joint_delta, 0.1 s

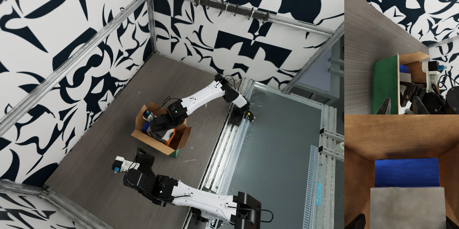R joints 52 130 114 -53 24 50, 377 65 101, 51 1 -86, -4 -100 -4, 85. L joints 9 68 50 -17 44 -31, 350 243 233, 69 -59 -42, -7 -63 77, 29. Camera 127 384 944, 22 -45 -87, -90 -44 0

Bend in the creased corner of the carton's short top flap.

R499514510464486499499 L500500500500500500501
